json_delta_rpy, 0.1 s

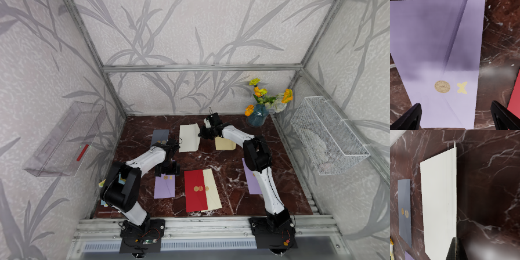R 519 23 45, 35 60 -72, 2 -77 -63, 1. L 249 203 46, -1 3 -100, 4 -100 -3, 84. Camera -120 60 886, 63 -1 -78, -2 -100 0

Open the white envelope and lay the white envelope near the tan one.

{"right": {"position": {"x": 0.0, "y": 0.4, "z": -0.2}, "rotation": {"roll": 0.0, "pitch": 0.2, "yaw": 0.1}, "grip": 0.00}, "left": {"position": {"x": 0.2, "y": 0.1, "z": -0.3}, "grip": 0.90}}
